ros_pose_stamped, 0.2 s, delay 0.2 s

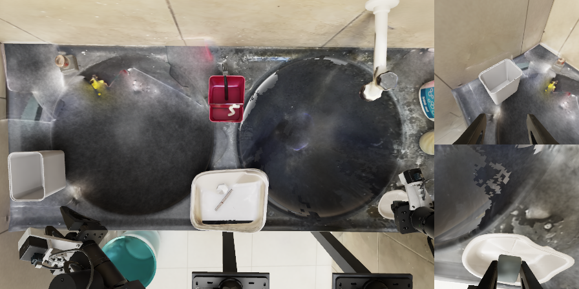R 229 -246 36, 4 2 -100, 17 -98 -1, 25. L 248 538 242, 52 72 -46, 81 -59 -2, 46. Camera 436 214 873, -6 1 -100, 0 -100 -1
right_pose: {position: {x: 0.2291, y: -0.2462, z: 0.0362}, orientation: {x: -0.996, y: -0.087, z: -0.020, w: 0.006}}
right_gripper: {position: 0.0247}
left_pose: {position: {x: 0.2485, y: 0.5378, z: 0.2422}, orientation: {x: -0.764, y: -0.382, z: -0.460, w: 0.241}}
left_gripper: {position: 0.0461}

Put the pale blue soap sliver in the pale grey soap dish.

right_pose: {position: {x: 0.2286, y: -0.2449, z: 0.0330}, orientation: {x: -0.996, y: -0.087, z: -0.018, w: 0.006}}
right_gripper: {position: 0.0365}
left_gripper: {position: 0.0456}
